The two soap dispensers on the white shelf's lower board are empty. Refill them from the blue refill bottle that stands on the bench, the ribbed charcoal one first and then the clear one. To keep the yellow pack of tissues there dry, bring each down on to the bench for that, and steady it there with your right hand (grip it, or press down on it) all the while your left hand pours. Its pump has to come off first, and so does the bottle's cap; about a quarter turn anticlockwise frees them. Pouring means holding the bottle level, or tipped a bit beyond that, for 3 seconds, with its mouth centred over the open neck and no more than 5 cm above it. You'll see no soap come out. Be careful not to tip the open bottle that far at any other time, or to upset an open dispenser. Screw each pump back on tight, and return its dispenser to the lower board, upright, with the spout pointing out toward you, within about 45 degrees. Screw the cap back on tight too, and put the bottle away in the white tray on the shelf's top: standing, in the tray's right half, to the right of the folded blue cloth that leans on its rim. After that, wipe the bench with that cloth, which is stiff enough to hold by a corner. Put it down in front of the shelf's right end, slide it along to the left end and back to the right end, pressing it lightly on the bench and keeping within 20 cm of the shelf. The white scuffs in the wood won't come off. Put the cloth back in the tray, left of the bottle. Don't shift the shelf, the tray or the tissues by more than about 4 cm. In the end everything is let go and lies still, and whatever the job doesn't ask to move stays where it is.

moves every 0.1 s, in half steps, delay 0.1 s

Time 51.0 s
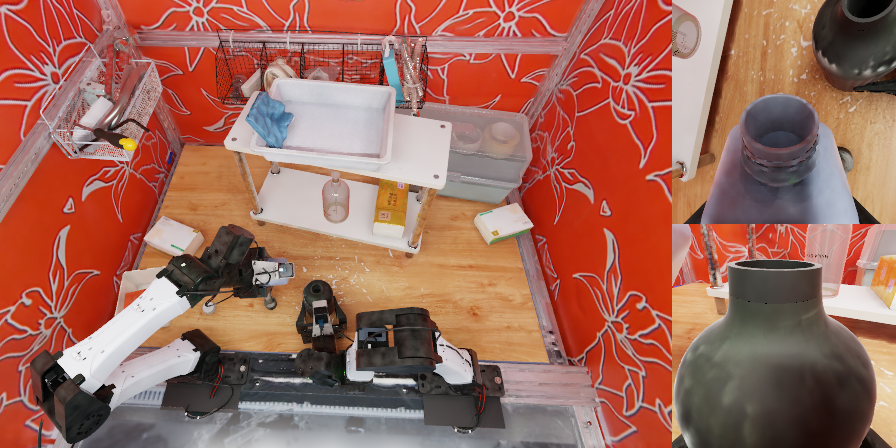C557 R491722336487507599599499513075 L461701345540581542510542410064

L502436544514502417490
L498432548520500415490
L488434557522494413490
L479434561522488411490
L467444564520484415490
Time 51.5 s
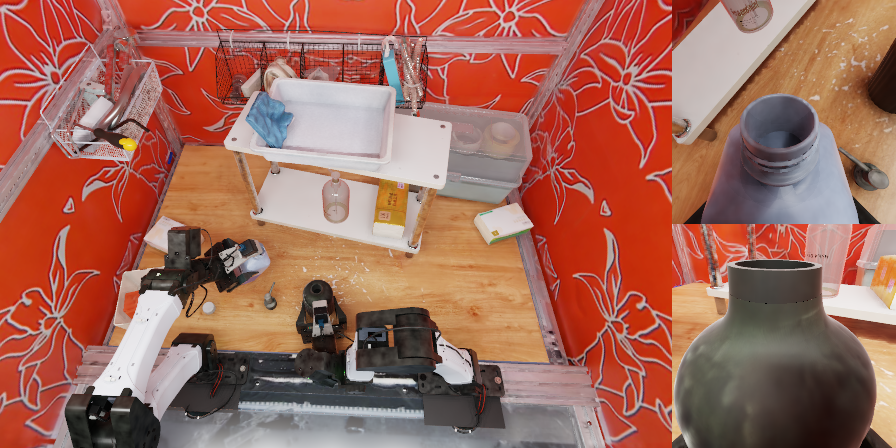C557 R491722336487507599599499513075 L448703354556564553548527417064

L459454564520482419490
L468468551519488433490
L478476539522494445490
L499472526526506463490
L511478516527512475490
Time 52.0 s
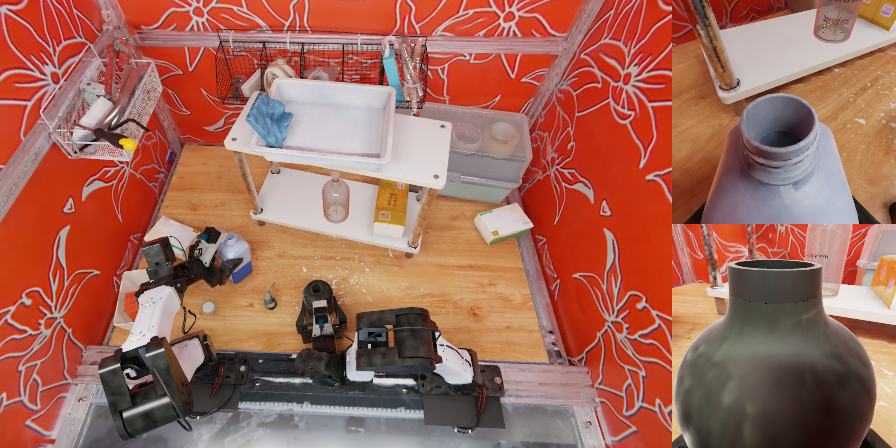C557 R491722336487507599599499513075 L435709363558545567575501434064

L518488503519514483490
L520502495511514483490
L520500491507514488490
L520498491506514490490
L518496489504512492490
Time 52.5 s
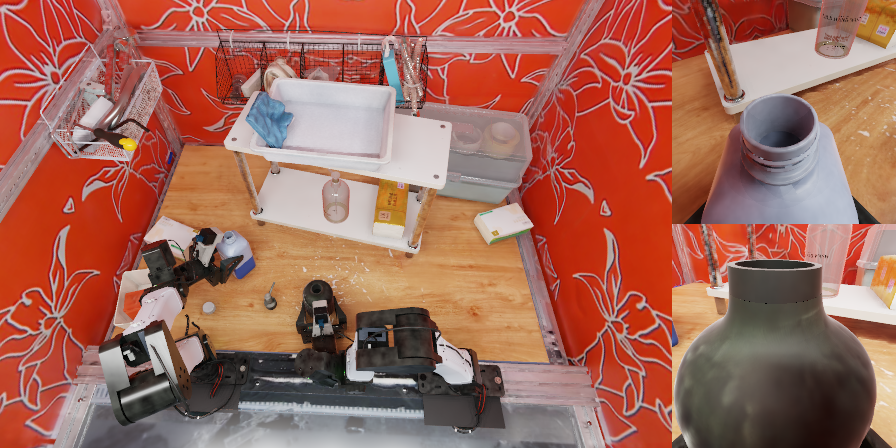C557 R491722336487507599599499513075 L435709365562537570575500434064

L517500487502510492490
L515500487502510492490
L515500487502510492490
L516498489502510492490
L516498489502510492490
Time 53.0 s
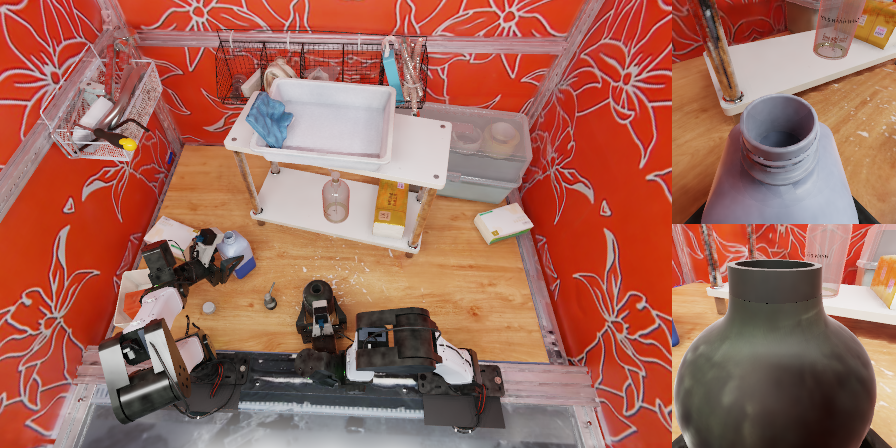C557 R491722336487507599599499513075 L435710365562536569574500433064

L512498491502508494490
L508498494500506494490
L506498496
L504498498
L502498498
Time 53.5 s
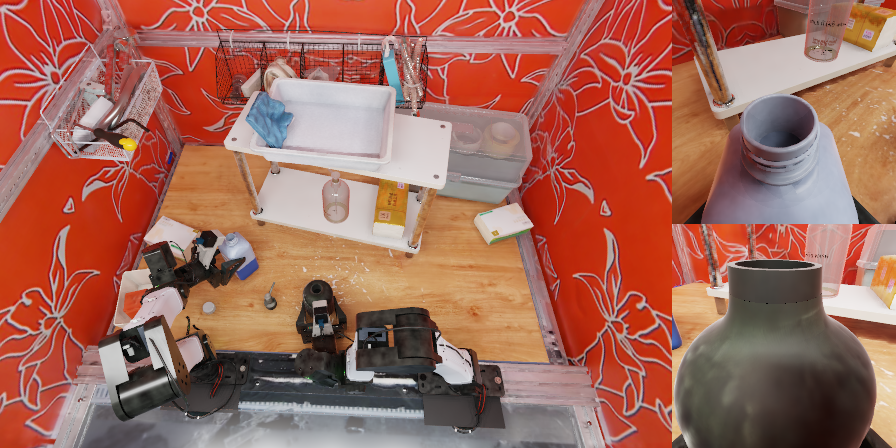C557 R491722336487507599599499513075 L437710364566534567572500430064

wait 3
L500496500
L500496502
L500496502
L500496502
L500496502
L500496502
L500496502
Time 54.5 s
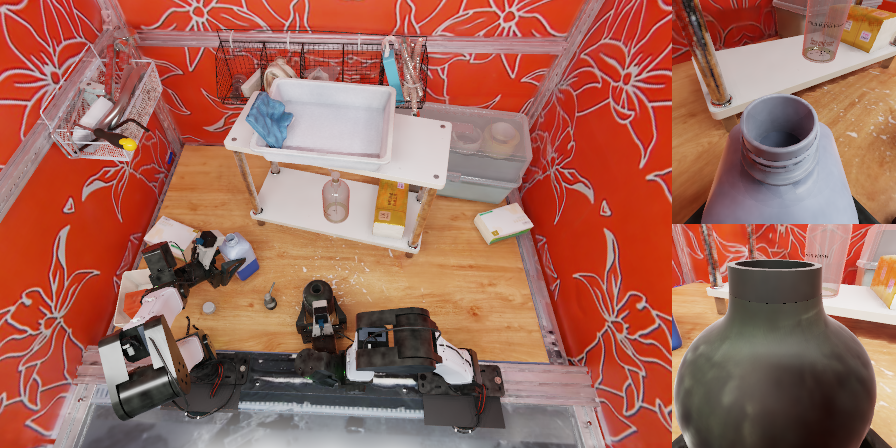C557 R491722336487507599599499513075 L437710364567534567571499430064

L500496502
hold
L498498502502498502530
L498498502502498502530
L498498502502498502526
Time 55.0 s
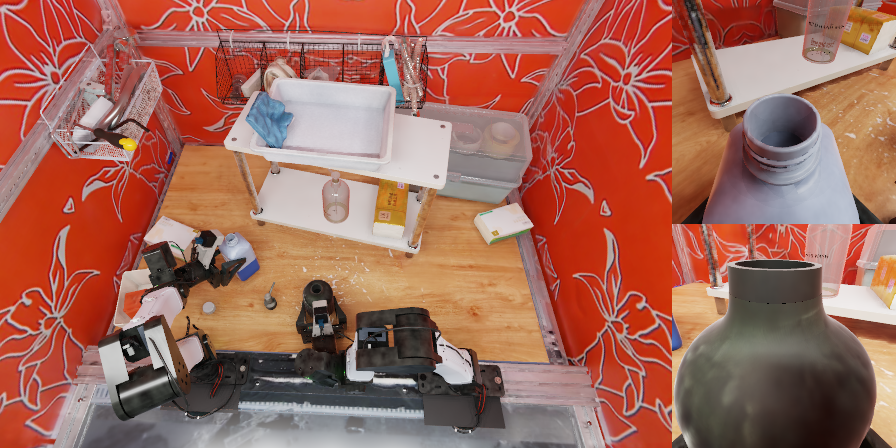C557 R491722336487507599599499513075 L437710364567534566571496430080

L496498504506500506500
L496498504506500506500
L496498504506500506500
L501512476492506506500
L504524450478510509500
L493508438475510513500
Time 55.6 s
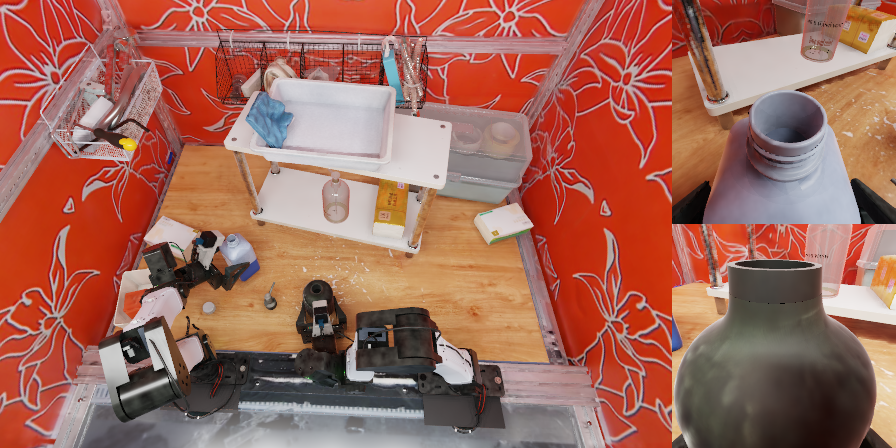C557 R491722336487507599599499513075 L437710362567536565571495430093

L483488435475510517500
L463480442465496520500
L453484442453486520500
L463496440443470525494
L475502439439460529494
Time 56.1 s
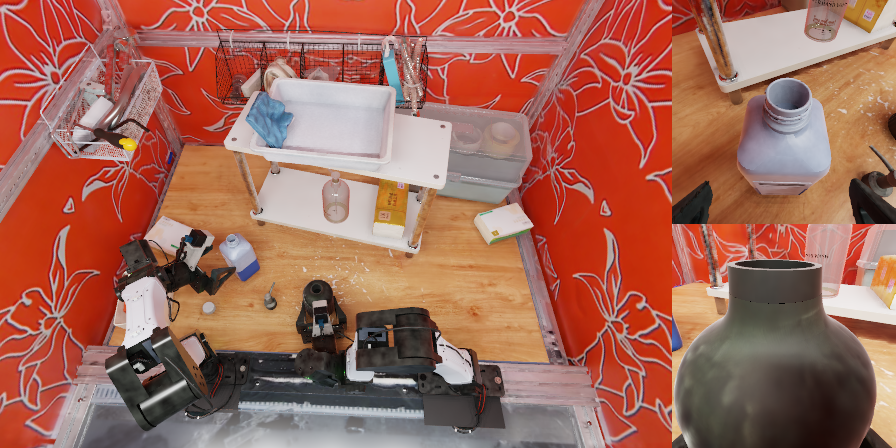C557 R491722336487507599599499513075 L429704356559551562574495433092

L499506440443456531489
L508508448447452528492
L510514456451450524490
L506514464457446524493
L505514470459446522491
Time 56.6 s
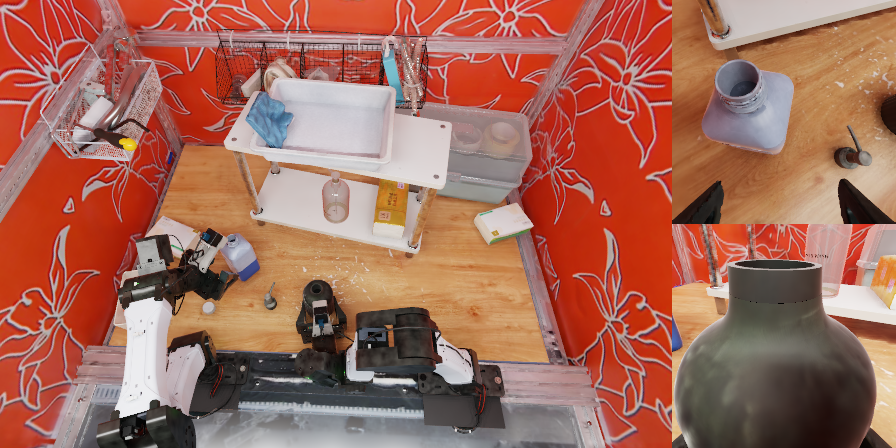C557 R491722336487507599599499513075 L435702347539575554584496445076

L505506476465444522494
L507504480467440519490
L513508483467438519493
L531518483459434518488
L549524484453432516492
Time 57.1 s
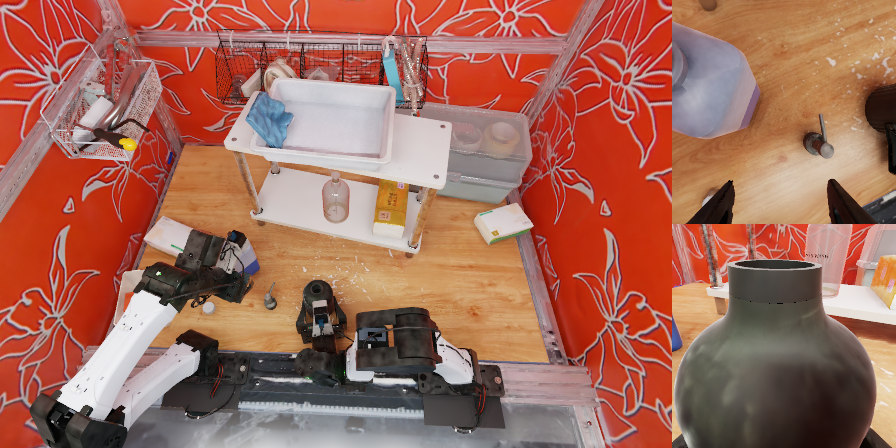C557 R491722336487507599599499513075 L447704339522591536593492463058

L556530494451434518488
L556536502453438522492
L538528508469452519493
L522518509481468517500
L504502504492480510500
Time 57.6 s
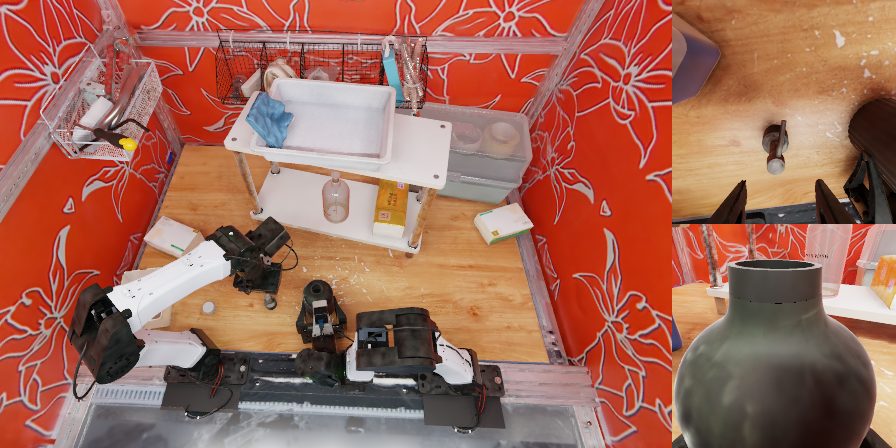C557 R491722336487507599599499513075 L460712339506599511599496489045

L494498502496488510500
L488498497498492508500
L488500497498496510500
L488500497498496510500
L488500497498498510500
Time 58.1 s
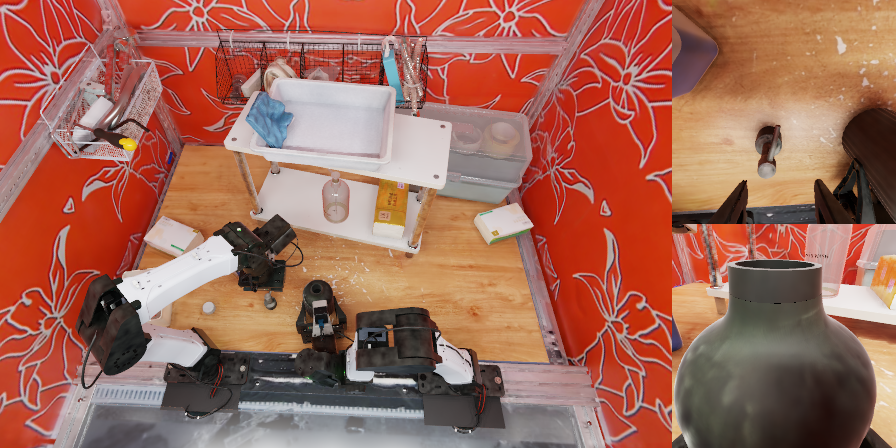C557 R491722336487507599599499513075 L462712340504600509600496495044

L488500499500498508500
L488498503502498506500
L492498502
L494498502
hold
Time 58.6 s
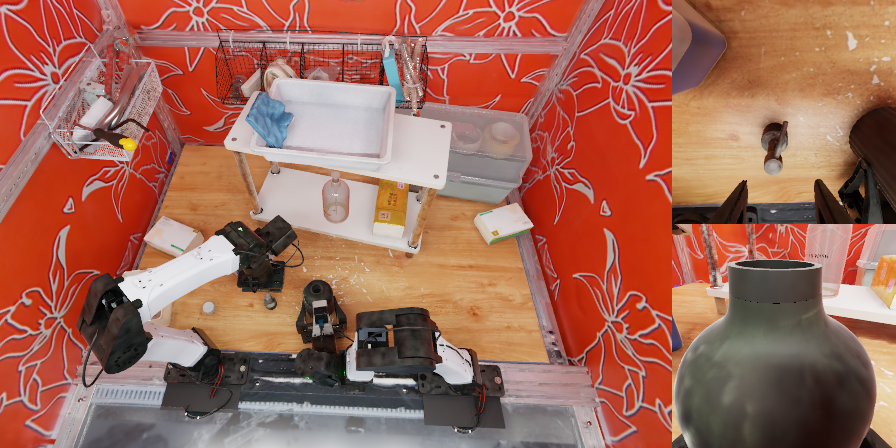C557 R491722336487507599599499513075 L460712339501600508600500497044

hold
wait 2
L506508498496506496500
L508518494490512494500
L506538496488512495500
L504558496484510495500
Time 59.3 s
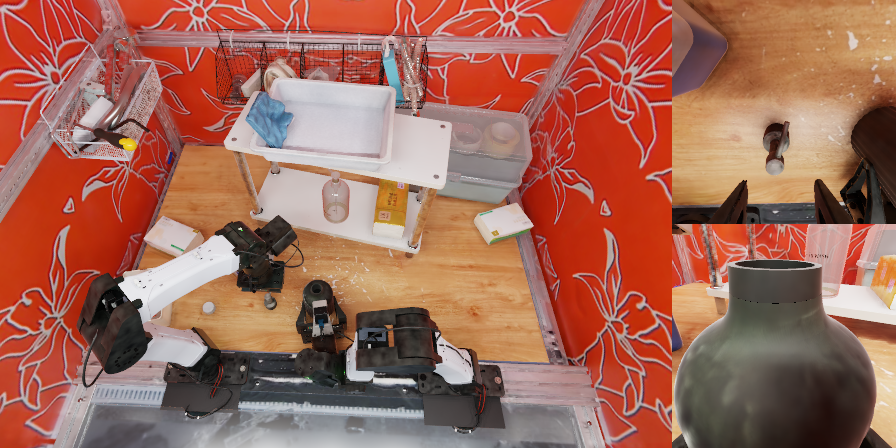C557 R491722336487507599599499513075 L460712339501600508600499495044

L502574496486508497500
L504576498490506496500
L508574498496506494500
L508572500496504494500
L502564492494502496500
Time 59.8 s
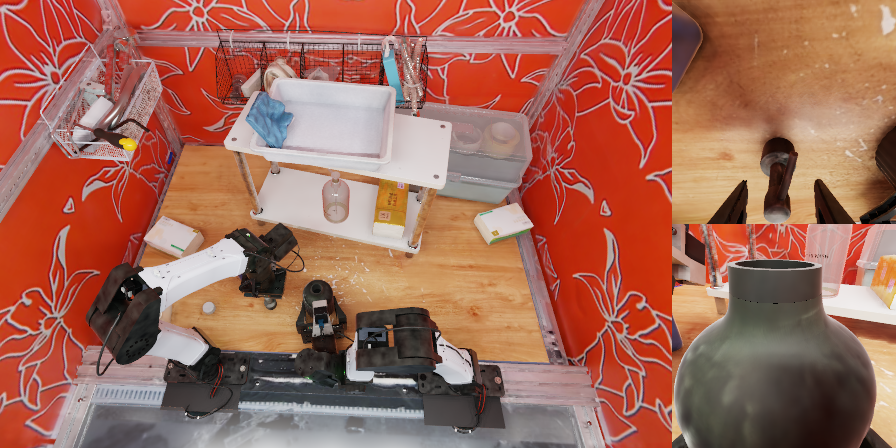C557 R491722336487507599599499513075 L459725338500600502600500492044

L497554488492502500500
L497536488492502498500
L500524490494502498500
L500518492
L498516490494502498500
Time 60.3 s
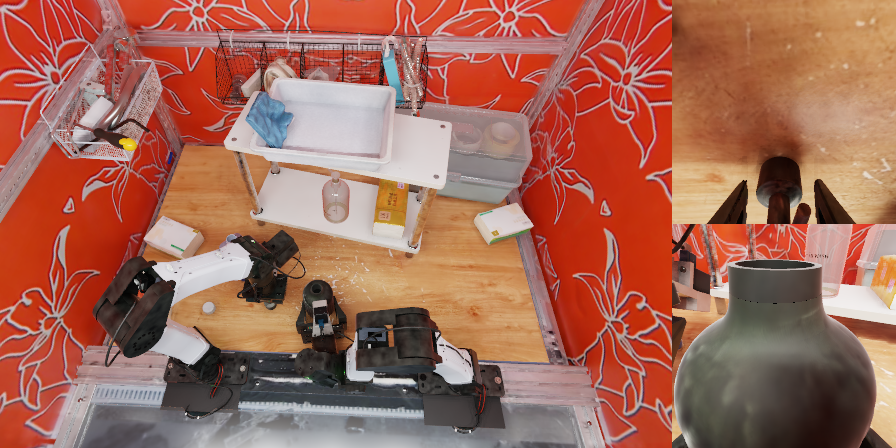C557 R491722336487507599599499513075 L459730338499600501600501492044

L497516488494502498500
L497516488494502498500
L498512490494502498500
L500508494
hold
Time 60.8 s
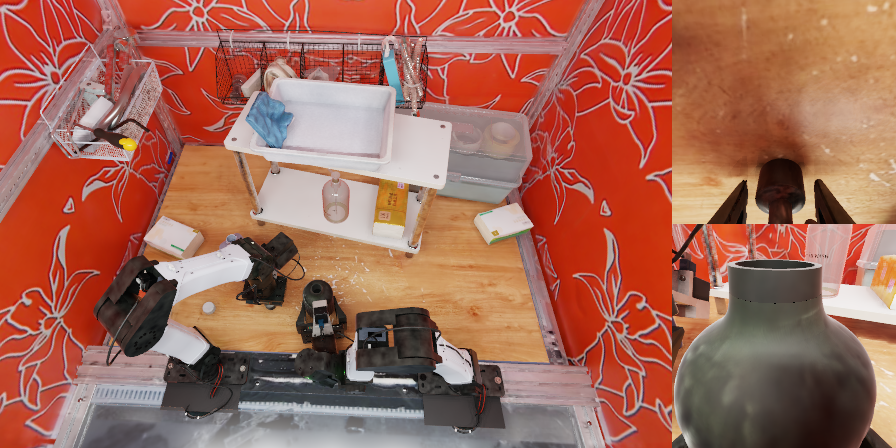C557 R491722336487507599599499513075 L458732337500600499600500491044

hold
hold
hold
hold
L498500500500498502460
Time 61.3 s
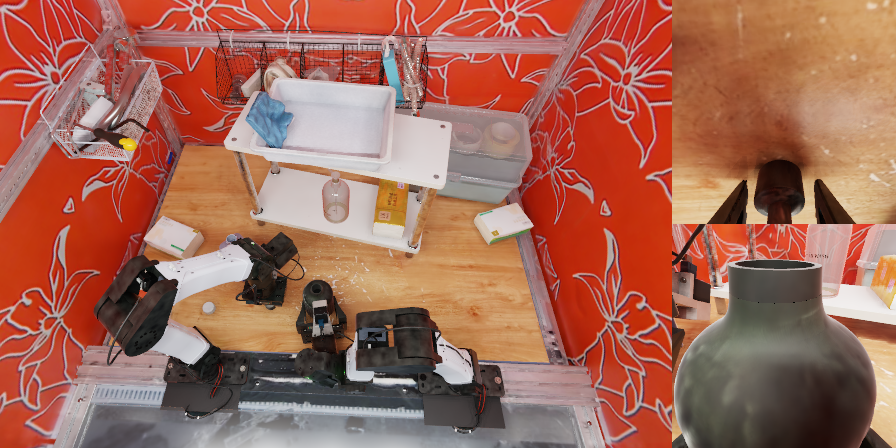C557 R491722336487507599599499513075 L459732337501600499600499491044

L498500500500498502460
L500500500500500500469
L500498500500500500468
L500498500500500500468
L489484486494498506490
L479468475488498511490
L479436475488484511490
L487410485494470506490
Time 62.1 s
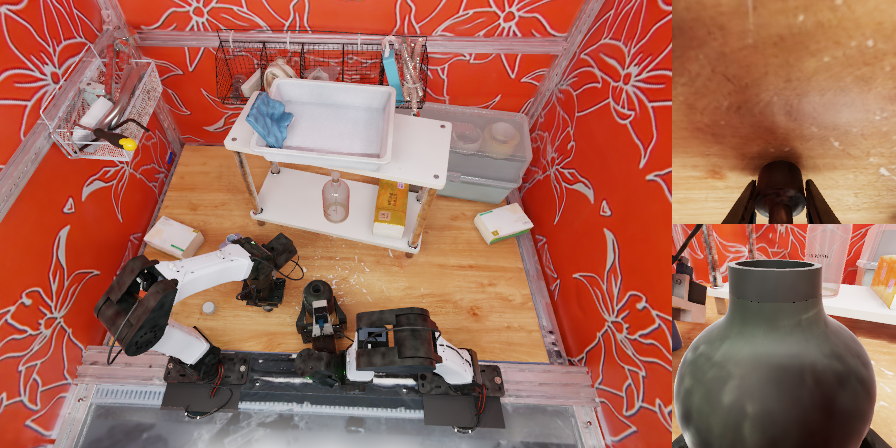C557 R491722336487507599599499513075 L457731335497600495600502491032

L502388492500442504490
L505382488500420506490
L511382485500406508490
L517384485500400506490
L529396487500410504490
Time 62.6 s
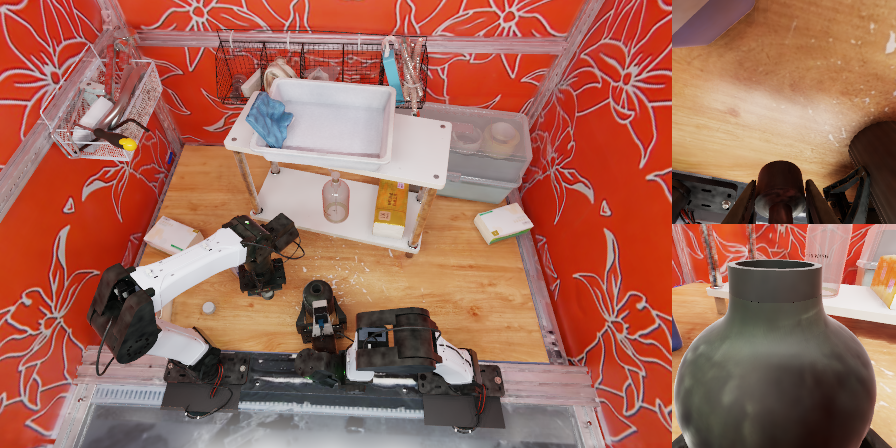C557 R491722336487507599599499513075 L461711337499600497596502528032

L538410488500418504490
L554436488498438502490
L564452489498454502490
L573472487498470502490
L579484484498480502490
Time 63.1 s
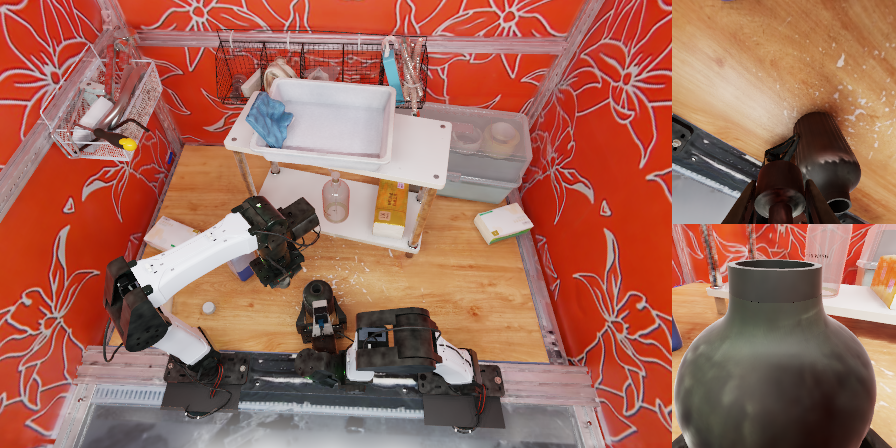C557 R491722336487507599599499513075 L473696337501600500579499561032

L579494482498490504490
L577496483498494502490
L560494487
L542492492500498502490
L520490495
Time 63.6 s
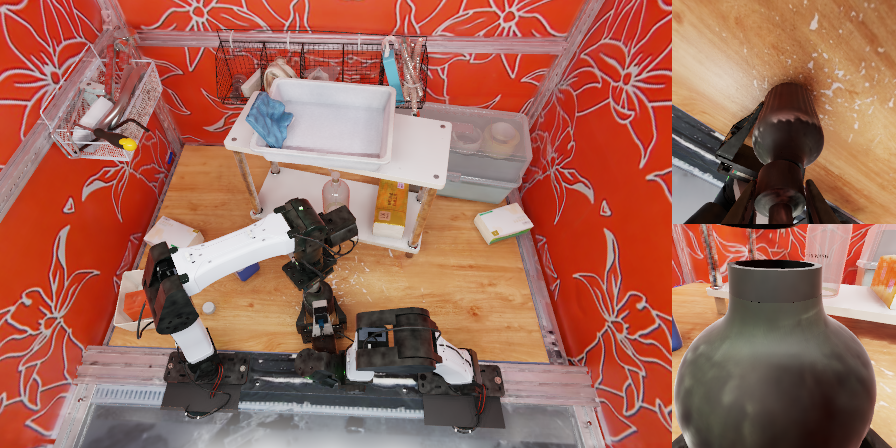C557 R491722336487507599599499513075 L489696335501600499577500563032

L506490496
L496492496
L496492496
L496492496
L496492496
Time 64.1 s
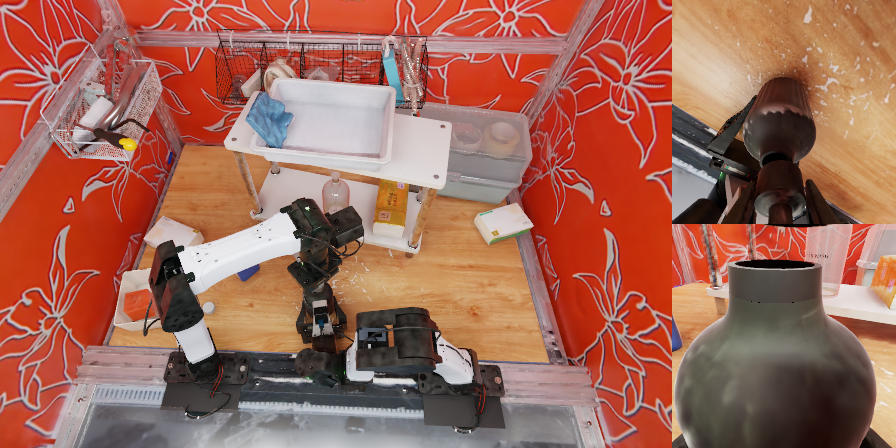C557 R491722336487507599599499513075 L491696334501600499577500564032

L496494496
L498496498
hold
hold
hold
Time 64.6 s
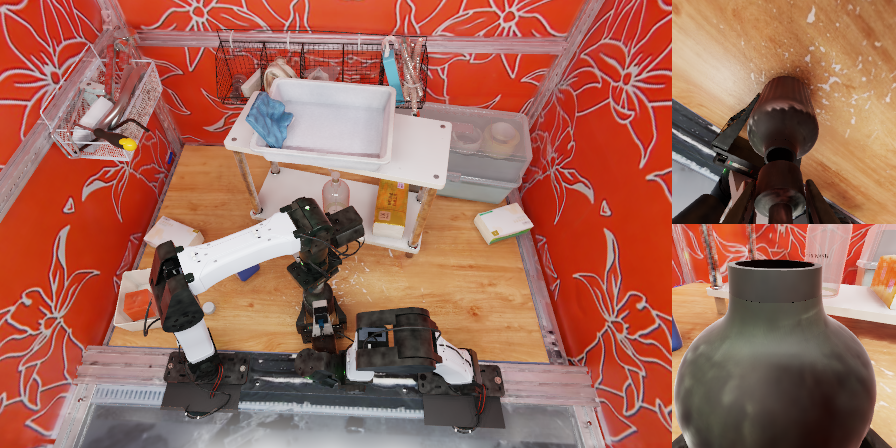C557 R491722336487507599599499513075 L491695334500600499577501564032

hold
L504504504502500498490
L508508506504500496490
L508518506
L508530506
L504536502
L502534502
L502526502502500498490
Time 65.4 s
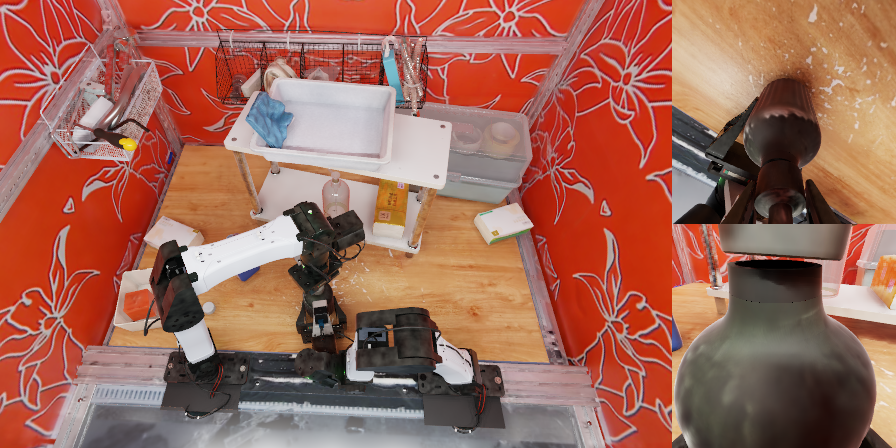C557 R491722336487507599599499513075 L491699334499600499577502564032

L504520502
L504510500500506494490
L502512500500514496490
L502512500500540496490
L502512500500564496490
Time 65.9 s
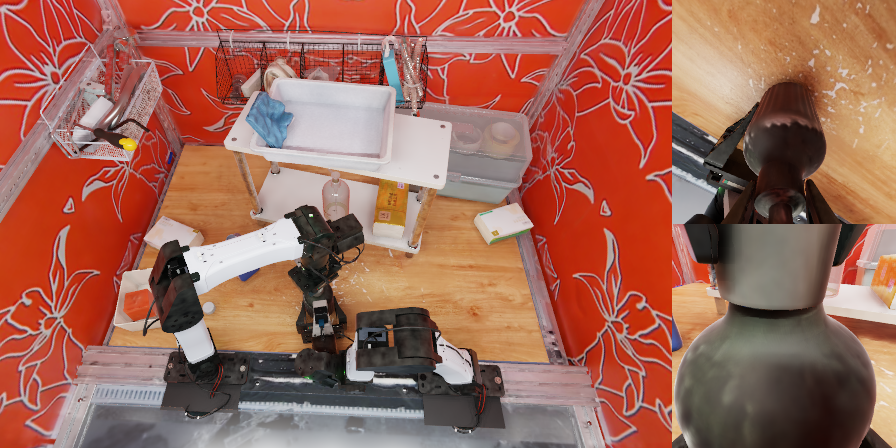C557 R491722336487507599599499513075 L491701334498600499579502562032

L502510500500588496490
L502510500498604496490
L502510500498614498490
L502510498498618498490
L502510500500618498490
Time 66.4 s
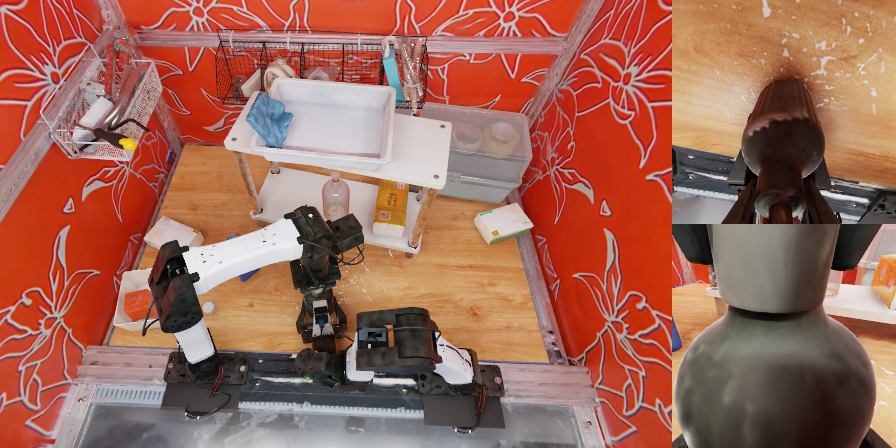C557 R491722336487507599599500513075 L491701334499600499599501515032

L500510500500616498490
L500510498498610498490
L500510498498606498490
L500508498498596498490
L500508498498590500490
